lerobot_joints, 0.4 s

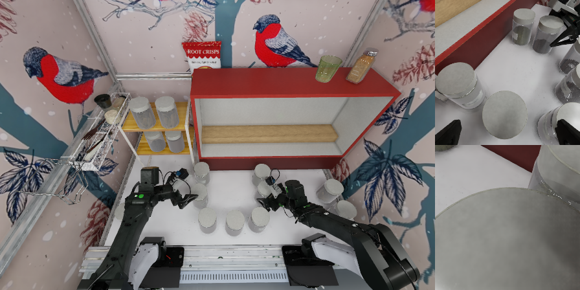R joints 18 65 14 10 -17 -14, 254 -170 62, 58 50 -64, 64 -76 -2, 92. L joints -1 51 37 -36 48 40, 226 179 193, 43 -74 -51, -86 -51 1, 92. Camera -123 66 883, 65 0 -76, -1 -100 0
{"right_j1.pos": 18.3, "right_j2.pos": 65.2, "right_j3.pos": 13.7, "right_j4.pos": 9.9, "right_j5.pos": -17.5, "right_j6.pos": -13.8, "right_grip.pos": 100, "left_j1.pos": -0.6, "left_j2.pos": 50.5, "left_j3.pos": 37.3, "left_j4.pos": -36.0, "left_j5.pos": 47.8, "left_j6.pos": 40.1, "left_grip.pos": 100}

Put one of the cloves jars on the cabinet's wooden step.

{"right_j1.pos": 18.5, "right_j2.pos": 65.8, "right_j3.pos": 13.9, "right_j4.pos": 12.0, "right_j5.pos": -16.8, "right_j6.pos": -13.3, "right_grip.pos": 94, "left_j1.pos": -0.6, "left_j2.pos": 50.5, "left_j3.pos": 37.3, "left_j4.pos": -36.0, "left_j5.pos": 47.8, "left_j6.pos": 40.1, "left_grip.pos": 100}
